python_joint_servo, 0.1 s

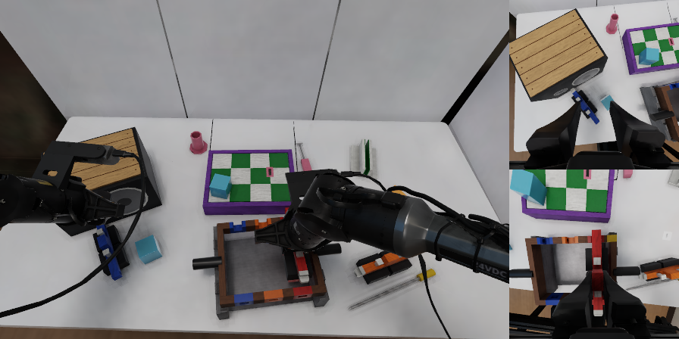R joints 52 89 -57 -14 51 53, 227 -90 129, 23 3 -97, 12 -99 -1, 16. L joints -9 63 -43 4 45 -4, 263 272 182, 45 -6 -89, -13 -99 0, 49. Camera 3 -16 637, 61 1 -79, 1 -100 0
right.servo_j([0.902, 1.560, -0.994, -0.252, 0.898, 0.919])
right.gripper.move(0.016)
left.servo_j([-0.163, 1.102, -0.750, 0.066, 0.791, -0.075])
left.gripper.move(0.049)

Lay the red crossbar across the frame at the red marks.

right.servo_j([0.907, 1.583, -0.976, -0.280, 0.859, 0.937])
right.gripper.move(0.000)
left.gripper.move(0.050)
